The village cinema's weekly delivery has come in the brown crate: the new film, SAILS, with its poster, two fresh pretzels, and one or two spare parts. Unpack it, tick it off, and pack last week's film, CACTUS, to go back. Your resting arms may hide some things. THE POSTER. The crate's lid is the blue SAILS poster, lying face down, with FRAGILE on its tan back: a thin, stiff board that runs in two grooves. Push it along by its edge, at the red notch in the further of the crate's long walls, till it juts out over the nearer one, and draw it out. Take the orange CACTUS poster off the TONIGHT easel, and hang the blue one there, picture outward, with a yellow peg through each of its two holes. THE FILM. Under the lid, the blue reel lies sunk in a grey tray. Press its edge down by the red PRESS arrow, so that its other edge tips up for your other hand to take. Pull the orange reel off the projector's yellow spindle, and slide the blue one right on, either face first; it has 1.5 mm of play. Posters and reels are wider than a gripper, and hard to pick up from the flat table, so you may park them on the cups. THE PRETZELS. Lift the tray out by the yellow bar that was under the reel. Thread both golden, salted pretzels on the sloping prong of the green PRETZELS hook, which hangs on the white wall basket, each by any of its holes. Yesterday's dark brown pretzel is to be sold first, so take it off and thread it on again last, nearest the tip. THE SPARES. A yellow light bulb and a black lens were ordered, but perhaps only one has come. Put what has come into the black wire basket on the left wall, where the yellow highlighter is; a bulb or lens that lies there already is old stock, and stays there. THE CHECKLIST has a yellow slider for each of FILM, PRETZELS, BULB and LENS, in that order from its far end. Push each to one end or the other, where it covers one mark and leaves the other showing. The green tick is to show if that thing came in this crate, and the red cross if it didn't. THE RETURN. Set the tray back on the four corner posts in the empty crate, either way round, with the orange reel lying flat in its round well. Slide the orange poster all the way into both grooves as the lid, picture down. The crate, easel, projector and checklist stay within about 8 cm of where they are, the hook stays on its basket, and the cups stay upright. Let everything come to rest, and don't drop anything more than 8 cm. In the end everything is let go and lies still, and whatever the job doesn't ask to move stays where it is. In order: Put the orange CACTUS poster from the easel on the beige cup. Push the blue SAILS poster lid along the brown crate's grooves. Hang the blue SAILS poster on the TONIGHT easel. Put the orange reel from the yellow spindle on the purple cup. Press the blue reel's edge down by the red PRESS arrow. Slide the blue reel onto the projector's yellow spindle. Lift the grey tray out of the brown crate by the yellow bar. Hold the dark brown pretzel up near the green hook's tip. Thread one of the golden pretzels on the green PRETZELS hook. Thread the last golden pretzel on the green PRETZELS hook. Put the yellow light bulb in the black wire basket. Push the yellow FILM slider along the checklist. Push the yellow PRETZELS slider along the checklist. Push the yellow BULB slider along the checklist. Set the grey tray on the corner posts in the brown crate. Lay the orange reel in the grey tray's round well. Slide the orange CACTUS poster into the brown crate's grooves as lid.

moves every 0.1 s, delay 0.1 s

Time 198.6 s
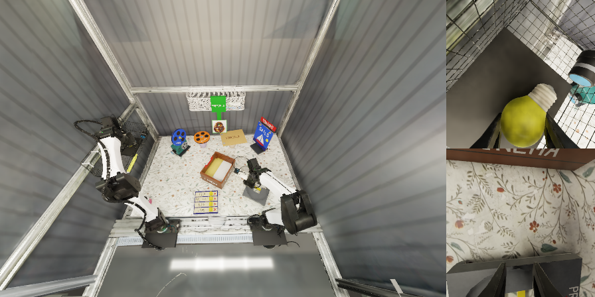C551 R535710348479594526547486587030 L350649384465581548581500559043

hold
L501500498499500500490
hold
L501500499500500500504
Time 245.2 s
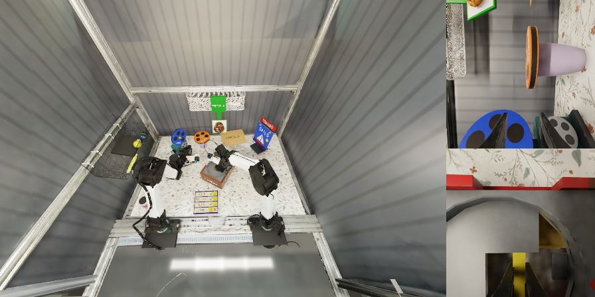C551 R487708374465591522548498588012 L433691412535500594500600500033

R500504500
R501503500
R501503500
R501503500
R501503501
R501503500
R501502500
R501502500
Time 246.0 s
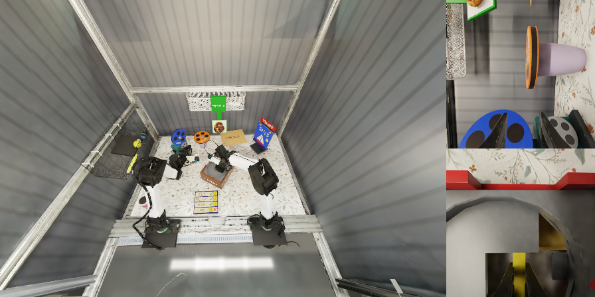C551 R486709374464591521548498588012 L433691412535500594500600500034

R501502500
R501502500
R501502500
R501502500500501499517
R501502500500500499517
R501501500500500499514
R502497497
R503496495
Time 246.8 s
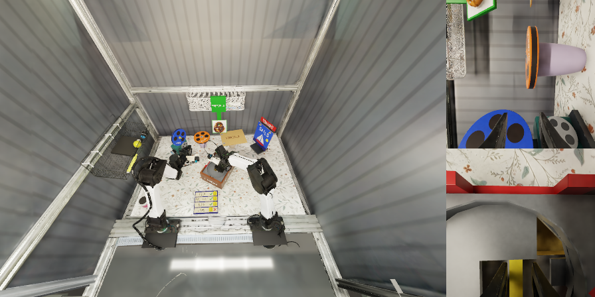C551 R486711375465591523548497588027 L433691412535500594500600500034

R503496495
R503490495499500501500 L515501501497500501509
R503485496501500502500 L530502503495499501509
R503483496 L533502503494499501505
R502476497503500503500 L527503509495499501500
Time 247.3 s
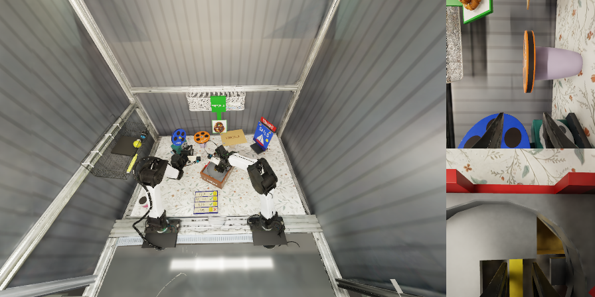C551 R487710374465591522548497588027 L440692412536503593499600497042

R500469501506500504500 L514506516496497501500
R501457506512499505500 L505508520498497501500
R501446510517498506500 L504515519497498501500
R501442512519497507500 L504520514496499501500
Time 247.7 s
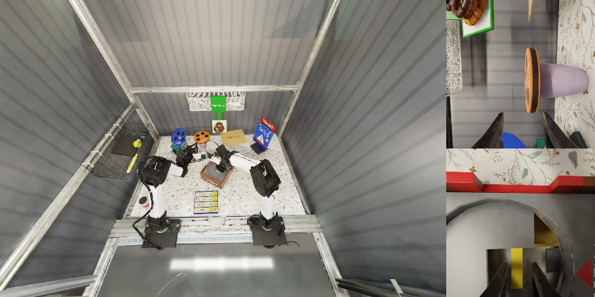C551 R488704374464589527547493588027 L444692417535503594499600497042

R509448519523496504500 L503515509496499501500
R518456527526495501500 L502508505
R525465531528495497500 L502504502
R529467535530495496500 L502503502
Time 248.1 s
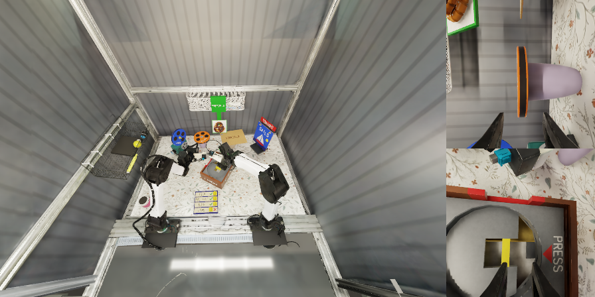C551 R492694377463584540542477588027 L444695419534505594499600495042

R529465536532495495507 L503503501
R527461537533494496507 L503503501
R526458538535493496500 L502503501
R525457539535493497500 L502503501
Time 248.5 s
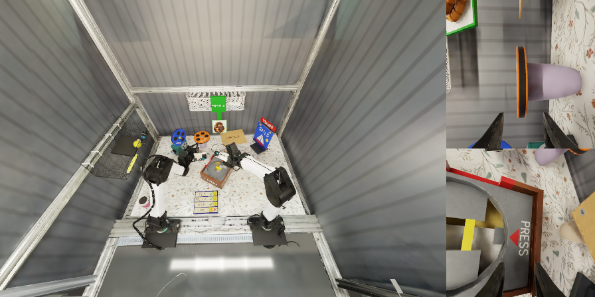C551 R502692383467577554535457583034 L445695419534506594499600495042

R525458537536493497500 L501502500
R524458537536493497500 L500502500
R524458537537492496500
R523457537538492497500
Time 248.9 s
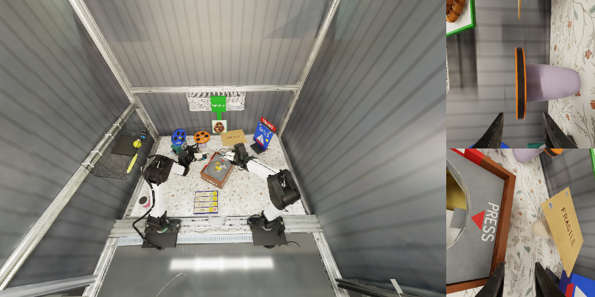C551 R512690391469565569525435572034 L445696419534506594498600494042

R524460535539492497500
R524463533539492496500
R524469532538492495500
R524474532537491495500
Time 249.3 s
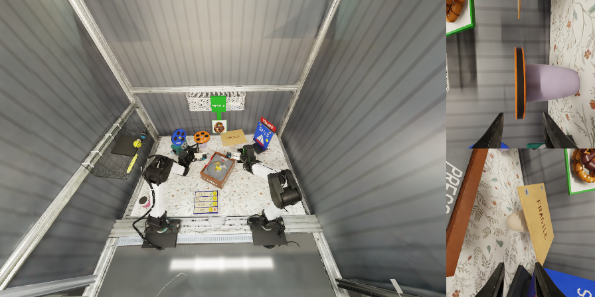C551 R524688400469545584515415551034 L445696419534506594498600494042

R525484528532493495500
R525488525529494495500
R517483519525495496500
R517483520525494496500
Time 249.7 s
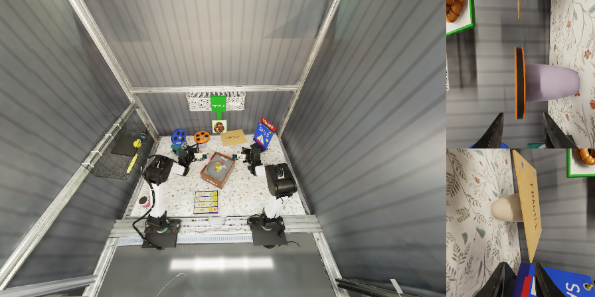C551 R534695406469533589507407536034 L445696419534506594498600494042

R519483520526494496500
R518484518523495497500
R513484520522495497500
R505477521522494498500
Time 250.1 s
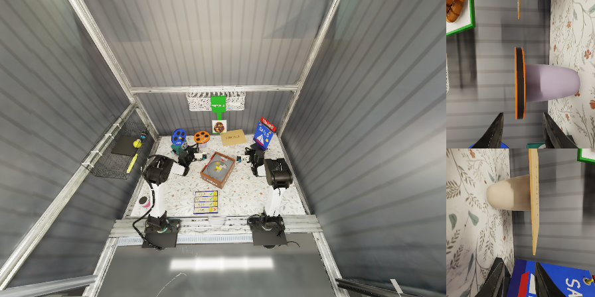C551 R541700410468524592502403526034 L445696419534506594498600494042

R502476523522494498500
R501474520519495499500
R501473518516497500500
R499474516514497500500
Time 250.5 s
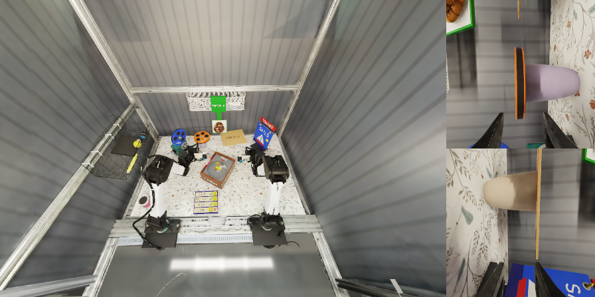C551 R541701414465517592498402518034 L445696419534506594498600494042

R497477516512497501500
R497482514510498501500
R496484513509498501500
R497484513509498501500
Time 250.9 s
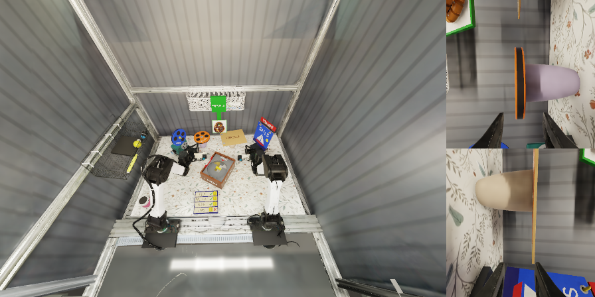C551 R541701417464515592498401515034 L445696419534506594498600494042

R498482513510498501500
R499481511509498501500
R499480508509498501500
R499479507509499501500
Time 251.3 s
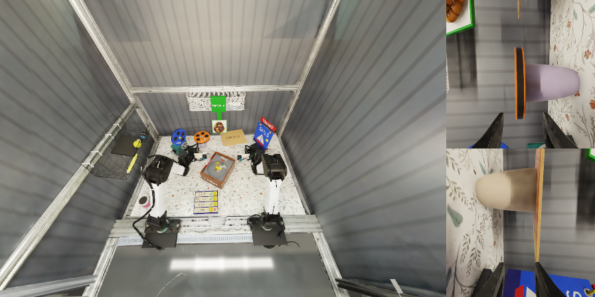C551 R541702419464514592498401515034 L445696419534506594498600494042

R499479507509499501500
R499479507509499502500
R499482506508499501500
R500488503505499501500
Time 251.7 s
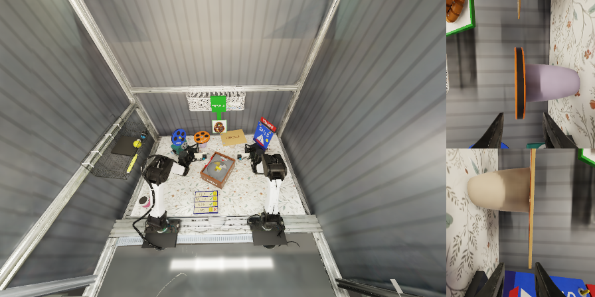C551 R541699420463510592498401510034 L445696419534506594498600494042

R500494501
hold
hold
hold
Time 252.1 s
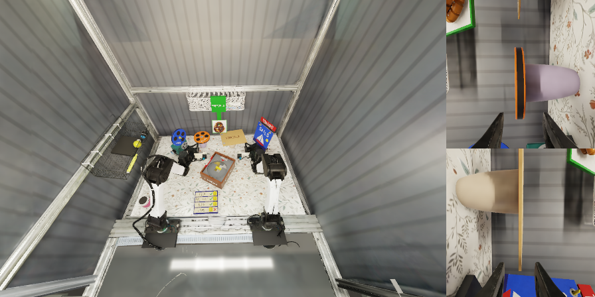C551 R540697420462507592498400506034 L445696419534506594498600494042

hold
hold
L503500504
L505500508501500499500
L507499514502501499500
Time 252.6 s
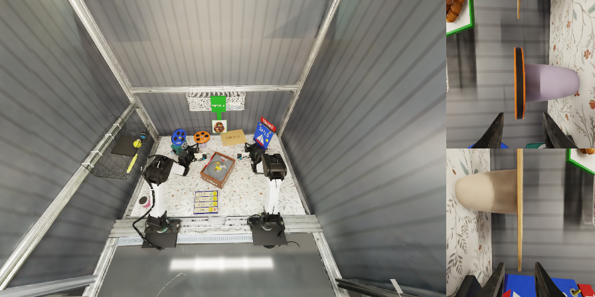C551 R540697420462507592499400507034 L445697420534507594498600493042

L509496517503501499500
L509494517504501499500
L509494514504501499500
L508495512503501499500
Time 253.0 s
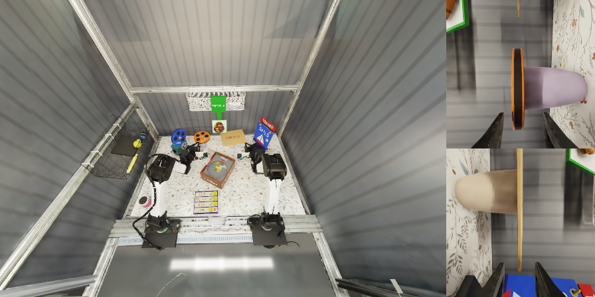C551 R540697420462507592499400507034 L446697424534504594499600496042

L507495508
L506493507
L507493508503501499500
L508495510
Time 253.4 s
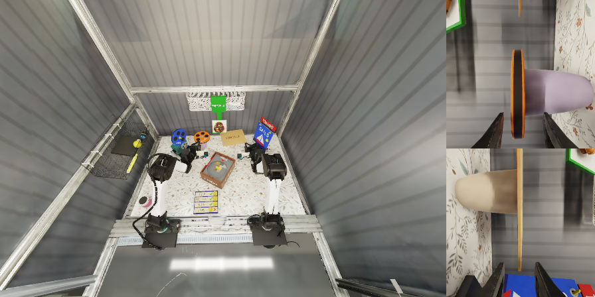C551 R540697420462507592499400507034 L447696427534502594499600498042

L508497510
L506496507
L505495504
L505496502
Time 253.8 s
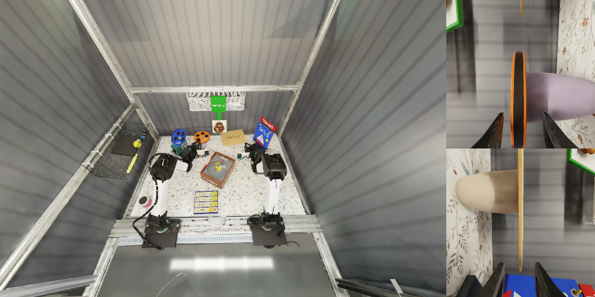C551 R540697420462507592499400507034 L448696429534501594500600499042

L505497502
L505497502
L504498502
L502500501
hold
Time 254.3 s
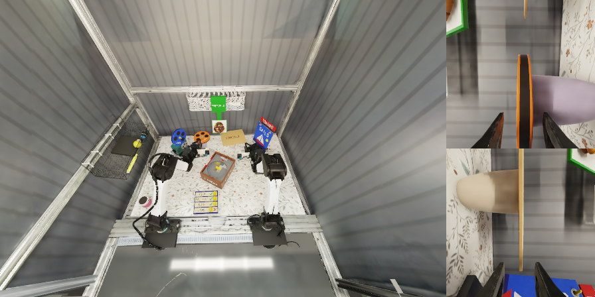C551 R540697420462507592499400507034 L449695430535500594500600500042

hold
hold
hold
hold
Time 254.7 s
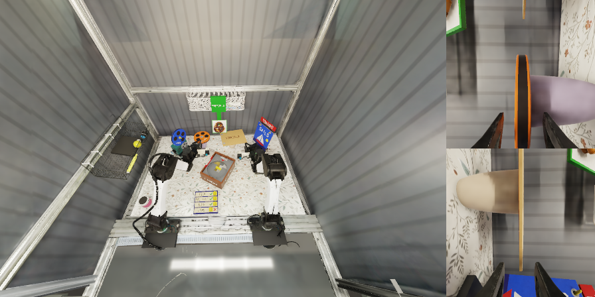C551 R540697420462507592499400507034 L449696430535501594500600499042

hold
L500500500501500500460
L500500500501500500460
L500499500501500499480
L499501499500500500488
